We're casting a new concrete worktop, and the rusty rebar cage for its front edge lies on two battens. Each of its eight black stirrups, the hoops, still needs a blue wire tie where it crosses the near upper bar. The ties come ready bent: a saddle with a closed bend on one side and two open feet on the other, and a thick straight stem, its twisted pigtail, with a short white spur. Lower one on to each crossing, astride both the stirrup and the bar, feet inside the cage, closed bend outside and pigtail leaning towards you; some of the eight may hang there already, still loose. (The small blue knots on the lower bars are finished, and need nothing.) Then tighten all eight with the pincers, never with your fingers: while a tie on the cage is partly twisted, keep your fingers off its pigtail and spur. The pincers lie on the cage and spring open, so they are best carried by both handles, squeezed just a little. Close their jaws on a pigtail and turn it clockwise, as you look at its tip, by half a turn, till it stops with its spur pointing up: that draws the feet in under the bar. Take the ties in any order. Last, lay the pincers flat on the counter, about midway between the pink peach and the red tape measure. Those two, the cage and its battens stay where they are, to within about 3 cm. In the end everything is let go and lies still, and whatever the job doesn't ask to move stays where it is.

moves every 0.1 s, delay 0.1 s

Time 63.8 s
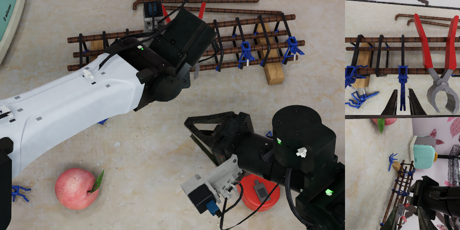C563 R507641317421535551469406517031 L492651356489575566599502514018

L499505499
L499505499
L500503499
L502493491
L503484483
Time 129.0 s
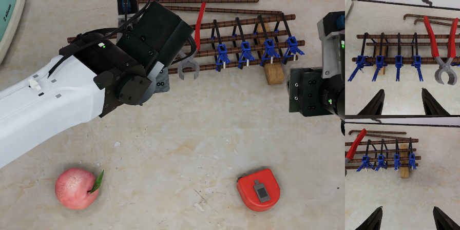C563 R557637339492571570599500511076 L487641350491577563599501513065

L525502516498504501511
L527501517497504501500
L533500523497505500500
L526504515497505501500
L520507508496505503500
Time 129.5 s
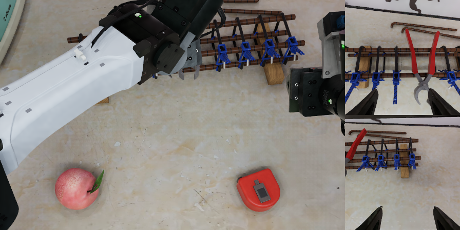C563 R557637339492571570599500511076 L497641361494577564599498511076

L517506506496504503500
L519503508497504502500
L518505505497504502500
L515506502496504502500
L513506500496504503500
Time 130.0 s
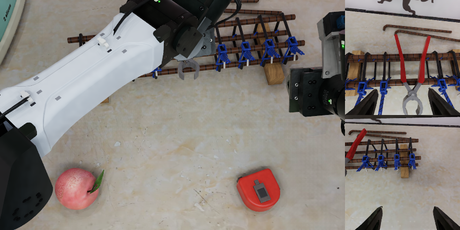C563 R557637339492571570599500511076 L502640365495577563599498510076

L512506500497504502500
L511506499497504503500
L512507499497504502500
L513506500497504502500
L510506498497504502500
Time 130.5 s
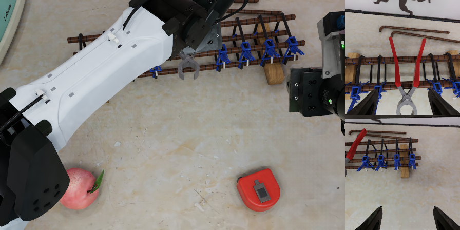C563 R557637339492571570599500511076 L505641368496578563600498509076

L508506496497503502500
L506506494497503503500
L506505495498503502500
L506506495498503502500
L506506495498503502500
